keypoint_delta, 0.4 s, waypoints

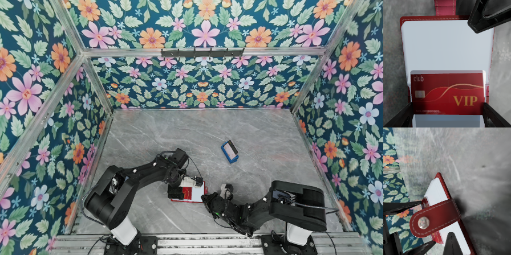R 46 886 299, -56 56 61, 39 83 -40, 0. L -52 881 337, 25 97 0, -7 1 -100, 84. Camera 907, -1 78 62, 100 1 0

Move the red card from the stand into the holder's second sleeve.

R502508496504514492506512490 L518500501516497508517493496
